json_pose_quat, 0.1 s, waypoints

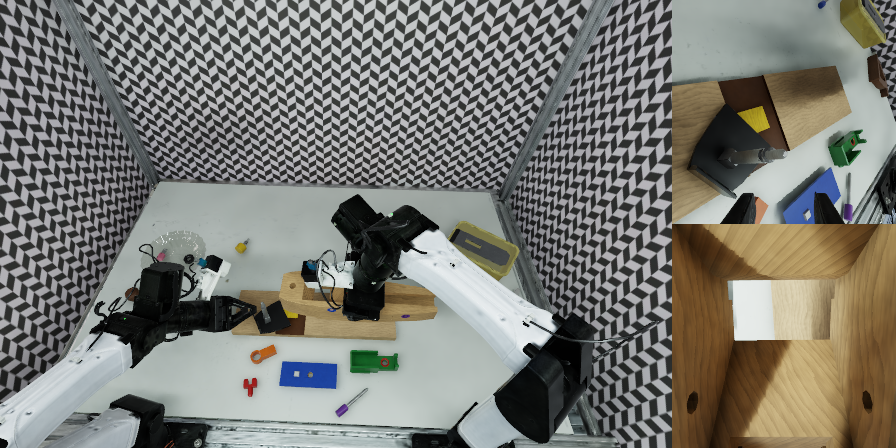R 228 -79 198, 8 22 -97, 100 -5 7, 76. L 230 147 124, 40 -74 -54, -32 -67 67, 34. Camera -110 -51 817, 65 2 -76, 4 -100 1
{"right": {"position": [0.228, -0.079, 0.198], "rotation": [0.054, -0.718, -0.686, -0.105], "gripper": 0.076}, "left": {"position": [0.230, 0.147, 0.124], "rotation": [0.401, 0.876, -0.064, 0.260], "gripper": 0.034}}

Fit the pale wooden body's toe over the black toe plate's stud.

{"right": {"position": [0.202, -0.125, 0.184], "rotation": [0.010, -0.732, -0.671, -0.119], "gripper": 0.036}, "left": {"position": [0.234, 0.143, 0.125], "rotation": [0.319, 0.923, -0.051, 0.210]}}
